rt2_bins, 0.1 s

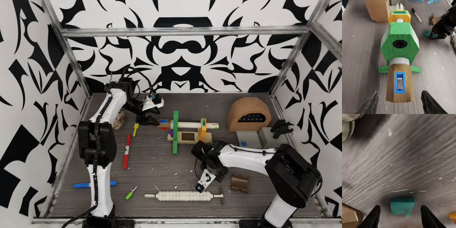R 231 -135 21, 19 -18 -97, 66 75 -1, 56. L 420 123 183, -3 -77 -64, -100 4 0, 60. Camera -126 59 882, 63 0 -78, 0 -100 0

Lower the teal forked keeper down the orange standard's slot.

0 128 128 126 128 128 128 99 128 128 128 128 128 128 85
